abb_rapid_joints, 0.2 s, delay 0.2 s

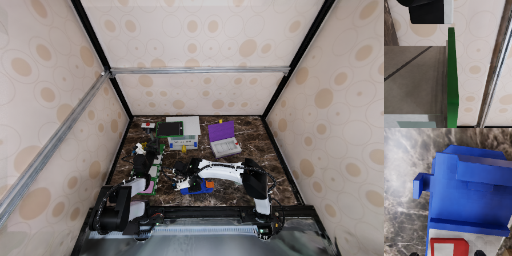R joints 69 116 88 -63 -1 -32, 130 50 62, -2 1 -100, 98 19 -2, 42. L joints -1 73 12 60 12 -90, 349 260 192, 97 -24 0, 0 1 100, 46. Camera -130 60 887, 64 -1 -76, -1 -100 0
T_ROB_R: MoveAbsJ [69.1,115.6,88.2,-62.7,-1.3,-31.6], vmax, fine, tool0;
T_ROB_R: g_MoveTo 42.3;
T_ROB_L: MoveAbsJ [-0.9,72.6,11.7,60.3,12.3,-90.1], vmax, fine, tool0;
T_ROB_L: g_MoveTo 45.7;

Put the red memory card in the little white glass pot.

T_ROB_R: MoveAbsJ [68.2,116.3,85.1,-59.8,-1.6,-31.5], vmax, fine, tool0;
T_ROB_R: g_MoveTo 42.9;
T_ROB_L: g_MoveTo 44.7;
